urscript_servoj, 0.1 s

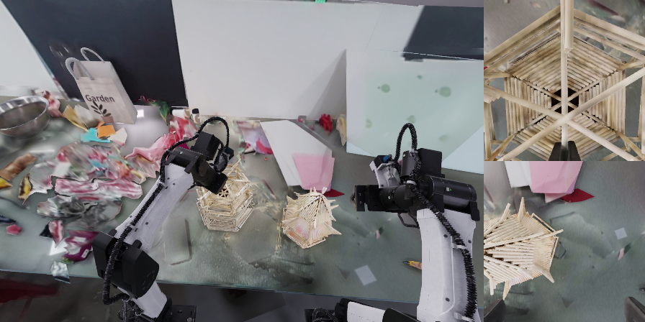R joints -14 78 98 -83 -6 -12, 278 -330 301, 47 -1 -88, 0 -100 1, 94. L joints -20 98 100 -67 6 13, 368 124 224, 35 -24 -91, -57 -82 0, 5. Camera -51 44 849, 64 0 -77, 3 -100 2
servoj([-0.2368, 1.3559, 1.7156, -1.4526, -0.1033, -0.2160]) # right
rq_move(0) # right
servoj([-0.3501, 1.7149, 1.7440, -1.1769, 0.1090, 0.2270]) # left
rq_move(241) # left

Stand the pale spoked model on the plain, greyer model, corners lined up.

servoj([-0.3580, 1.7076, 1.7050, -1.1477, 0.1035, 0.2207]) # left
rq_move(254) # left
